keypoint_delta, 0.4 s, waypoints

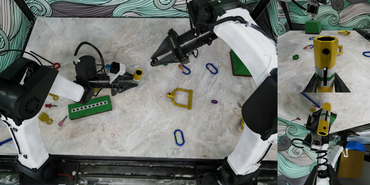R 48 472 333, -83 53 -17, 34 25 -91, 19. L -28 611 335, 99 12 6, 5 2 -100, 28. Camera 698, -2 91 42, 100 2 0

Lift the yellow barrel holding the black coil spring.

R476494504497486477482474511 L501485508499488528503485471
